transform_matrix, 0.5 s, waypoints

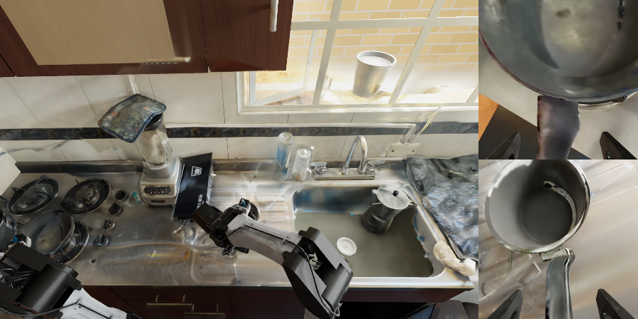R 277 -27 281, 45 -16 -88, -38 -93 -2, 69. L 169 615 247, 39 30 -87, 47 -88 -9, 74. Camera -116 -62 1043, 70 4 -71, 2 -100 -3
right matrix: 0.808 -0.377 0.453 0.277 -0.341 -0.926 -0.162 -0.027 0.481 -0.023 -0.877 0.281; gripper: 0.069
left matrix: 0.789 0.475 0.390 0.169 0.380 -0.876 0.297 0.615 0.483 -0.086 -0.871 0.247; gripper: 0.074

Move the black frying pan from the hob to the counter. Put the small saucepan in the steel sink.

right matrix: 0.826 -0.368 0.427 0.276 -0.327 -0.930 -0.169 -0.029 0.459 0.000 -0.888 0.268; gripper: 0.068
left matrix: 0.784 0.485 0.388 0.170 0.387 -0.870 0.305 0.617 0.486 -0.089 -0.870 0.247; gripper: 0.075
